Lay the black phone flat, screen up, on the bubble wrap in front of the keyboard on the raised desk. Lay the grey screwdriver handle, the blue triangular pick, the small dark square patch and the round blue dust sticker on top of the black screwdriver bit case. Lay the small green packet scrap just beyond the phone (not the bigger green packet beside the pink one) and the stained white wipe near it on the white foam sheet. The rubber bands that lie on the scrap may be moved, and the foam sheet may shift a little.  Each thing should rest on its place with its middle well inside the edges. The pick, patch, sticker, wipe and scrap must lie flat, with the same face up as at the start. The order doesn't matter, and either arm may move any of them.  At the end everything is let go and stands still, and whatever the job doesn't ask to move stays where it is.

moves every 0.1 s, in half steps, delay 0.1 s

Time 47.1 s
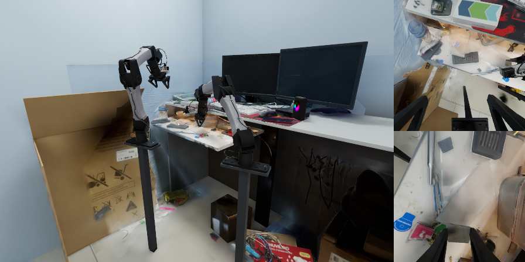C519 R500600583487594533526471592036 L437537598521588542588501453092

R514560512
R511538509
R504512508
R500492507
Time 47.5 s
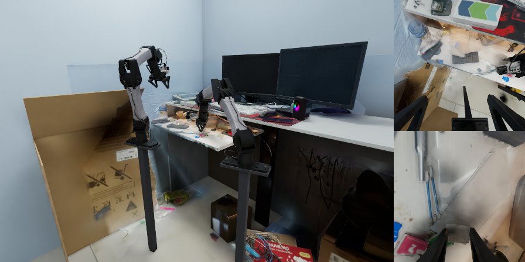C519 R502608584489595530525474593036 L437537598521588542588501453092

R499490504
R500492500
R500492500
R500492500
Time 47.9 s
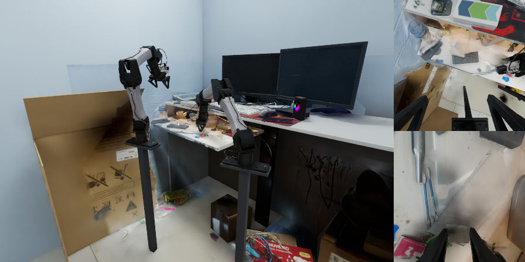C519 R502608584488594531525473593036 L437537598521588542588501453092

R500494500
R500494500
R500492500
R500494500
R500494500
R500494500
R500494500
R500494500
R500494500
R500494500
R500494500
R500494500500502500514
R500494500502502501512
R500494500502500501507
R500496500
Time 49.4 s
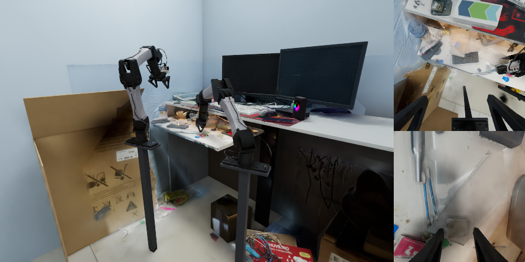C519 R502608584489594531525473593047 L437537598521588542588501453092

R500496500
R500496500
R500476500
R500458500
R498448492498504499500
R499442487499506497500
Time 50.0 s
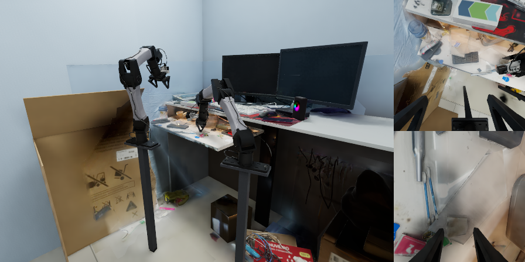C519 R502606584489595530525473593047 L437537598521588542588501453092

R503450466498510496495
R507458450496512495495
R509472429494512494492
R511490416491512492492
